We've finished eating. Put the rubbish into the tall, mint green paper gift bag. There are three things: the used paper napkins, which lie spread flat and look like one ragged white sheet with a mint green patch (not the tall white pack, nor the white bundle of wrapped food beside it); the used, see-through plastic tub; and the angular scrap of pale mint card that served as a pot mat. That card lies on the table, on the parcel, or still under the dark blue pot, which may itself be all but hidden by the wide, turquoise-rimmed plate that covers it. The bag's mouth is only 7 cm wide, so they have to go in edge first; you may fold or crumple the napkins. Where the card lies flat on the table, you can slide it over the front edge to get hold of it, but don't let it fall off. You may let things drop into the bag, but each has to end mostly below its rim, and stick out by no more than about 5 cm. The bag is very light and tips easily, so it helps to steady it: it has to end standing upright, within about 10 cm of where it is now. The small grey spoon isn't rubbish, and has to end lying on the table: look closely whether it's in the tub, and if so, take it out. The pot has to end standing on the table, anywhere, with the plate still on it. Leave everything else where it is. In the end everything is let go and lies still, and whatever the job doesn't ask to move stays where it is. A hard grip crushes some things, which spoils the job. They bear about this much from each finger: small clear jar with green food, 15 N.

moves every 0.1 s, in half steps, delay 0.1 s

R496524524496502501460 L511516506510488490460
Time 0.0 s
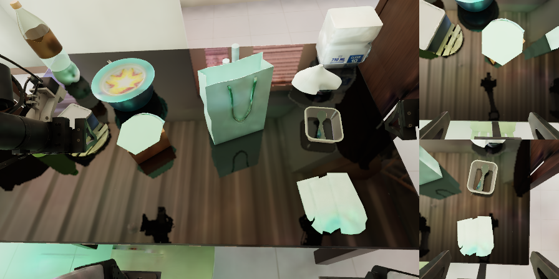C556 R592604319500587549600501497092 L415606323503588548600498498092

R491548549492506501460 L520530512520476479460
R487580585486512502460 L535548520537460464464
R484596613484514501479 L547540533553448452483
R486602626484518501488 L553534548566440445492
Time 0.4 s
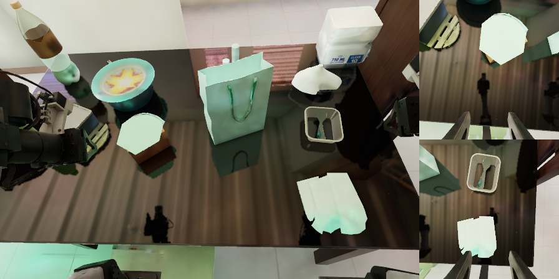C556 R590613326499591542600503496039 L418616321504586551599489510041

R488602628486522500500 L551524560571434441500
R488598628488522498500 L545518569573430440500
R485588631492522499500 L538514572576426438500
R487580636494522497500 L530508570578422436500
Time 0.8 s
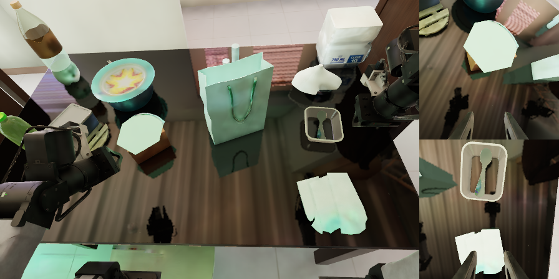C556 R587634343500596526599503489033 L429631324507571570588462530036

R485582633492522499500 L527502568578418434500
R488596618488520498500 L521494565581416433500
R489610598484520499500 L516492562583414429500
R495598562484516499500 L504494558586412428500
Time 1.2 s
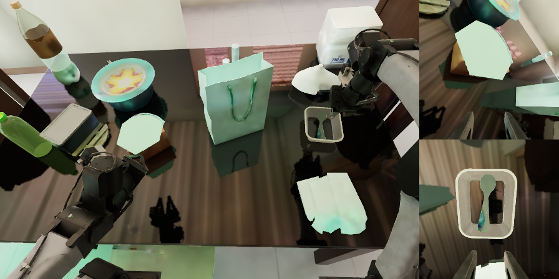C556 R585651364502598520598502480032 L438644330496550586565435540036

R497580538486514498500 L499502553584412425500
R498540514490510498500 L491498549588414424500
R497510506496506497500 L488494545593416421500
R496496499 L484476534588428428500
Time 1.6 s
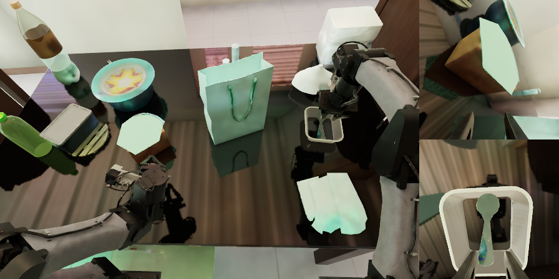C556 R585664372502599514597502474032 L441659339469529590530413538036

R494498497 L486470524578440436500
R494498497 L492444521564460448500
R495498495 L498448514547474464500
R496498497 L497462506528484478500
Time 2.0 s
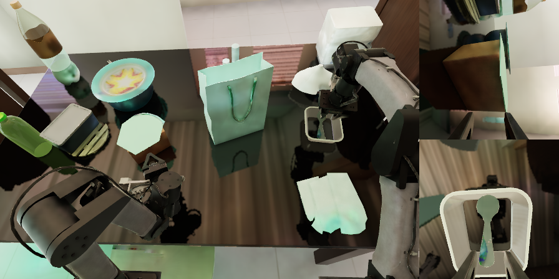C556 R585664372502599515596502473032 L439659342455515588505402519036

R497500495 L500476502516490489500
R499502494 L504486503511494494500
R501508494 L505488505509496495500
R501508494 L503492505505498497500
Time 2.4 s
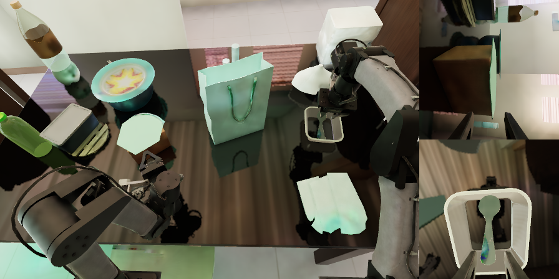C556 R584662372503599515596501473032 L439655342451510587498401511036

R501508496 L502496502
hold
hold
hold
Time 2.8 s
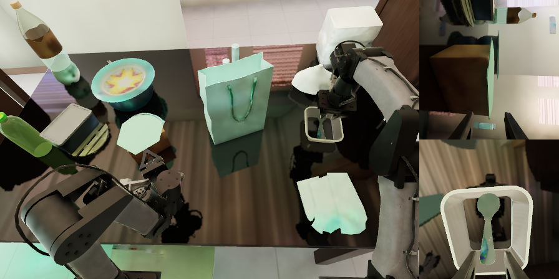C556 R584663371503599513596500473032 L439655343451509587497400509036

hold
R499520504 L494500513500500500494
R498540510 L487500526500500500494
R500556514 L481500537500500500494
R499566516 L478504543
R499560518 L480508545495506505500
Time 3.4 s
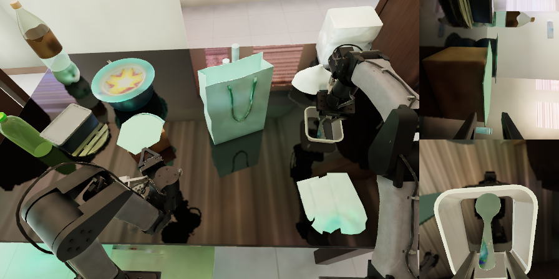C556 R584669371503599510596500473032 L436654346447508585495400506029

R499548518 L484508546495510505500
R501540518506500499500 L494506535495510505500
R501540518506500499500 L502506523495510505500
R501532516 L508504514495510503494
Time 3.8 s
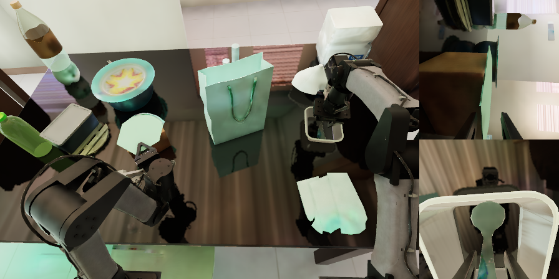C556 R584675372503599510596499473032 L433654351447509585495400507029

R500524512 L507506509495508505494
R500514510504500501494 L505504509495508505488
R501510508504500501494 L505502509495508505488
R499510508504500501488 L503502509497506504490
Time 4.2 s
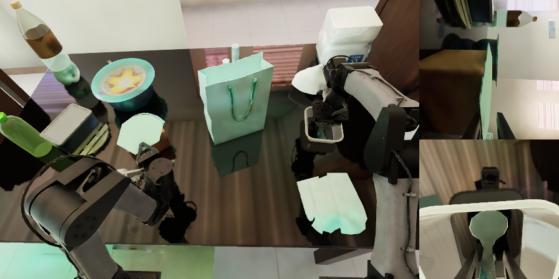C556 R584677373504599511596499473029 L434654351449509585495400508016

R501510508504500501488 L501502506498504502493
R499508506504500501488 L499500504498502502494
R499506504502500500493 L499500504500502502495
hold
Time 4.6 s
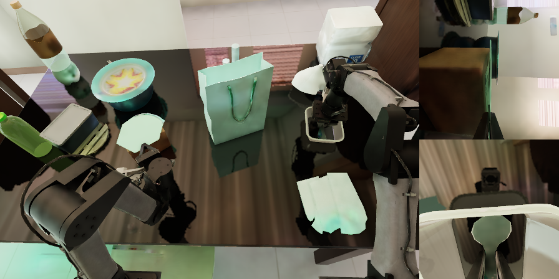C556 R584678373504599512596500473013 L434654352450509586496400508002

hold
hold
L500504500498500500504
hold
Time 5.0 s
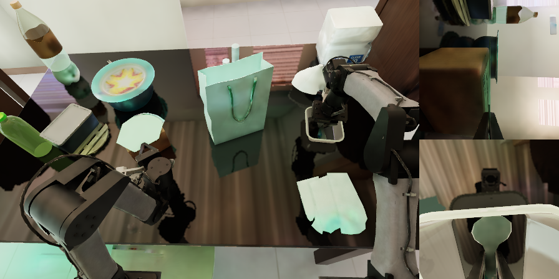C556 R584678374504599512596500473013 L434654352450509586497400508002

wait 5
R500472500 L500468498
R500442500 L498432498
R500414500 L504386499503508509500
R500394498 L512356502509516516500
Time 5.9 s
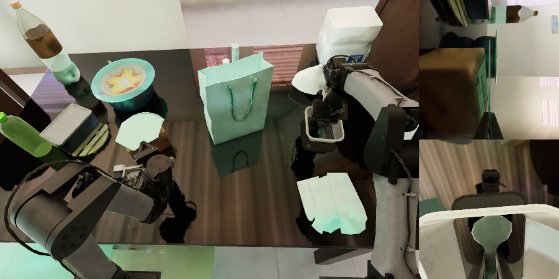C556 R584674376504599515596500473013 L434646352451509587497400508002

R485402479 L525360506513532541500
R473422457490500500500 L539370511516546562500
R440458427486500500500 L549372513523558575500
R414464412492500501500 L557360508531566580500
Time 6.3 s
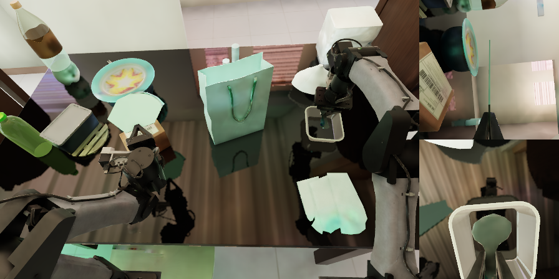C556 R583665376504599515596501473013 L437630354464499593514401504002

R398458407 L565348499539572582500
R398436432514502498500 L574344495542578584500
R405430453522506500500 L584348494542580584500
R412440456522508500500 L596352498542582586500
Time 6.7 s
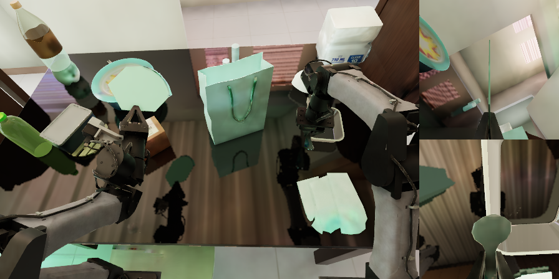C556 R563668357503600504597498477013 L443611358504480598549415480002

R433466464518508499500 L606360498542584586500
R450486473516508499500 L607376494539584588500
R477508492516508499500 L605390490539584588500
R495522507516508501500 L605406490538582588500
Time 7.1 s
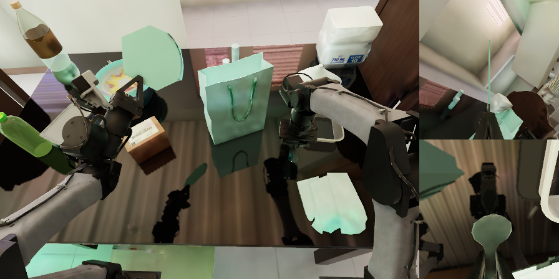C556 R552673348504600505597497476013 L454589361549473583562444445002

R503516519518508501500 L605430494532580587500
R502508525518506501500 L602448495528576584500
R502502525516504501500 L609470501524566573500
R504500521512502500500 L617492506520556562500
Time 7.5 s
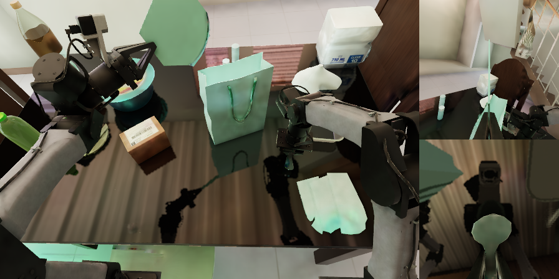C556 R552679348503600508597499474013 L466575364580485558554476420002

R505496519511502498500 L637526518512542549500
R505496519511502498500 L656546523505534539500
R505496519511502498500 L632550523503522529500
R505496517509502497500 L600538521504512521500
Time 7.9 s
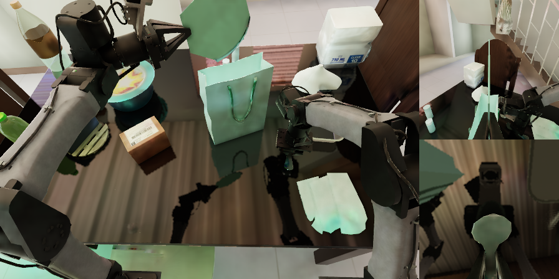C556 R552680348503600508597499474013 L488574367593502536536493407002

R505496519509502497500 L548520516506502511500
R505494519511502498500 L518500511509496506500
R505494519509502497500 L505490509510494504500
R505496519509502497500 L503486509512494502500
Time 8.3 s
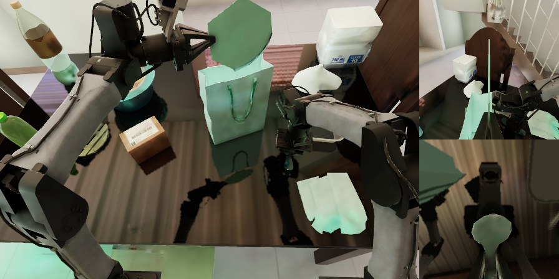C556 R552680348503600508597499474013 L497580369595509531531492405002

R505496519509502497500 L503484509512494500500
R505494519511502498500 L503486509510494500500
R505494519511502498500 L503488509510496500500
R505494517509502497500 L503486505508498499500
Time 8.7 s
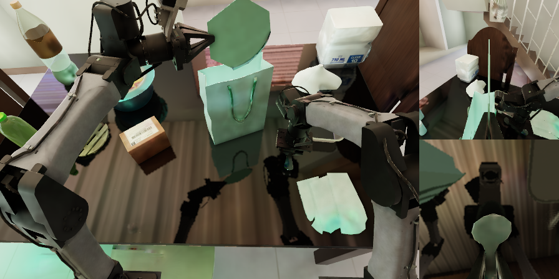C556 R552680348503600508597499474013 L496580369594510533533494406002

R505496519509502497500 L504488501508500499500
R505496519509502497500 L504494501
R505494517509502497500 L504498499
R505496519509502497500 L504498499
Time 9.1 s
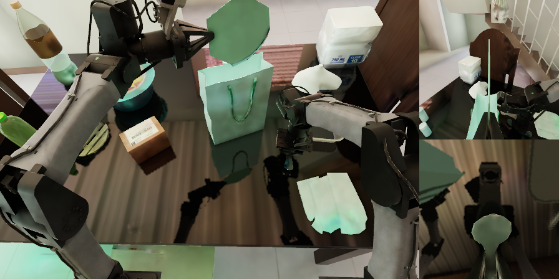C556 R552680348503600508597499474013 L496578370594508534534498406002

R505494519509502497500
R505494519511502498500
R505494519511502498500
R505494519509502497500
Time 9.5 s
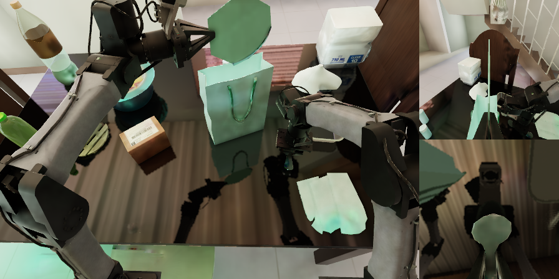C556 R552680348503600508597499474013 L497578370594508534534498406002

R505496517509502497530 L490522496498500500490
R504494515509502497530 L483540493
R502494511508502499517 L481566491
R504492503 L480568484
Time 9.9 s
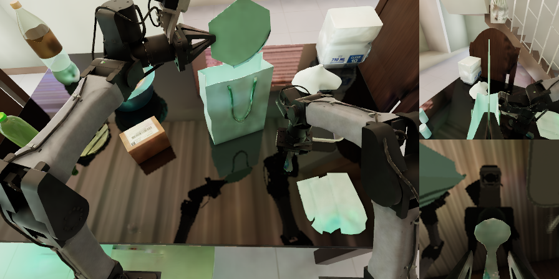C556 R552680350504599511597499474042 L497586371594510533534496406002

R504470503 L483548479505500497499
R503448505 L482530477511500496499
R504418503 L484522477513500494499
R504388503 L483524479513500494499
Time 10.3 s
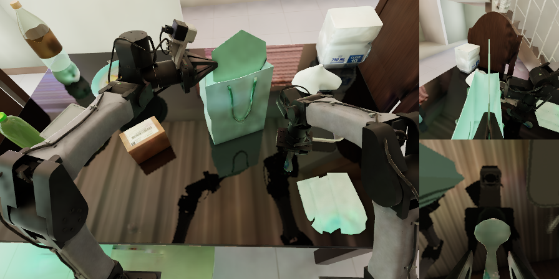C556 R552679350504599511597499474042 L497600371594512533534493406002

R506390467502494498500 L485504481513500494514
R509402422501486496500 L485486481511500496514
R513426376497478493500 L487468483511500496511
R515448354495472493500 L485476483
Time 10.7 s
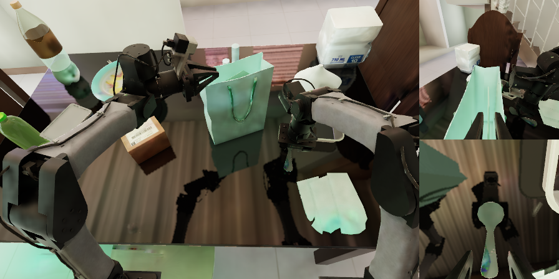C556 R552671346503599512597500475042 L497604370594510533534496406014

R516464352497468491500 L485480483
R516470363499468492500 L485482481
R512470374503466494500 L486482485
R511470380505466495500 L490486490
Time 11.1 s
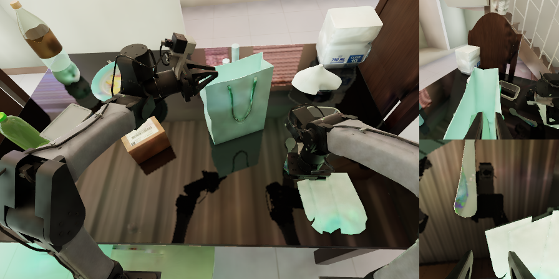C556 R555670316506600505599495491042 L496602369594508534534498406015

R511472404507472495500 L495496495
R509474426507476495500 L500506498
R508474463507486497500 L502510498
R509476485507490497500 L502508498
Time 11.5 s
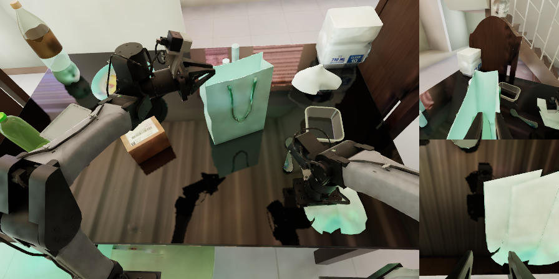C556 R555669303506600506600494502042 L495601368593507535535499406015

R509476497506494499500 L502506498
R506476499506494499500 L502506500
R506476499506494499500 L502506500
R506474501506496499500 L502506500
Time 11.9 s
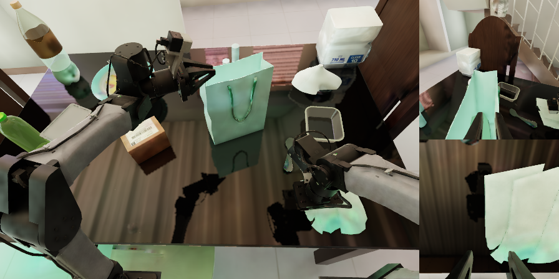C556 R555669302506600507600494503042 L495601368594507534534499406015

R506478499504496499500 L502506500
R507486497 L500506502
R505492495 L500506502
R503494496 L500506502
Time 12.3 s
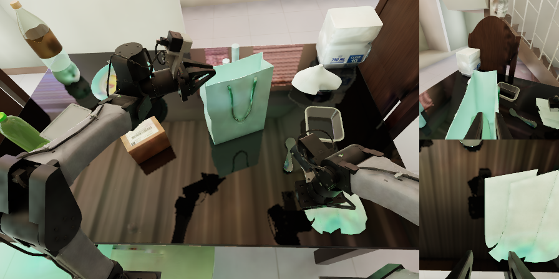C556 R556667302506599509600494505042 L495601368594507534534499406015

R502494498 L500506502
R500494502 L500506502
R497494506 L500506502
R497496506 L500506502
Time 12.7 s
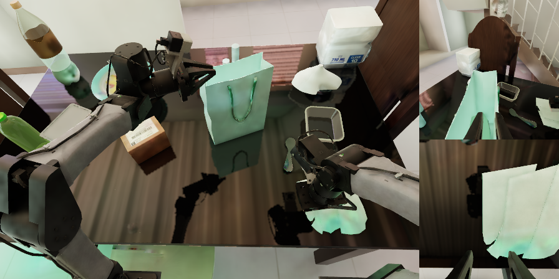C556 R556666302507599508600493506042 L495601368594507534534499406015

R497498506 L500504502
L500504502
L500504502
R498524502 L473494491498500500540
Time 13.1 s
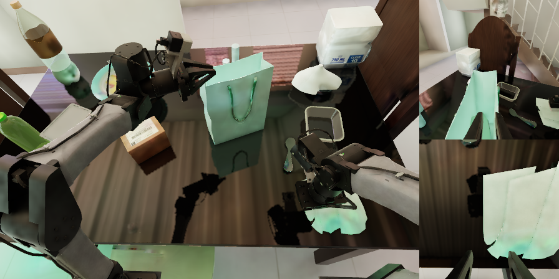C556 R556666302506599509600493506042 L495601368594507534534499406015

R496548501 L445482480498500500540
R494566501 L408472456498492502540
R494578499 L386452429499484504538
R493576503 L381442404505478507527
